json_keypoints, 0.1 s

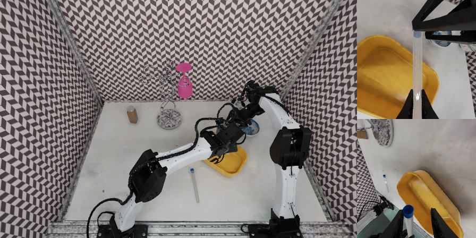R 434 -168 149, -4 59 -81, 4 -81 -59, 43. L 330 -141 145, 51 -38 -77, -9 -92 39, 12. Camera -111 68 878, 63 1 -78, 0 -100 -1
{"right": {"points": [438.0, -237.9, 245.8, 432.5, -142.2, 167.1, 435.2, -192.9, 130.2]}, "left": {"points": [268.7, -96.2, 237.4, 328.7, -156.2, 151.1, 331.5, -126.5, 138.4]}}

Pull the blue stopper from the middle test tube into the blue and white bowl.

{"right": {"points": [441.5, -242.2, 238.9, 439.4, -145.7, 161.0, 439.6, -195.9, 123.9]}, "left": {"points": [273.5, -97.1, 206.2, 328.9, -147.2, 111.8, 331.1, -128.4, 105.2]}}
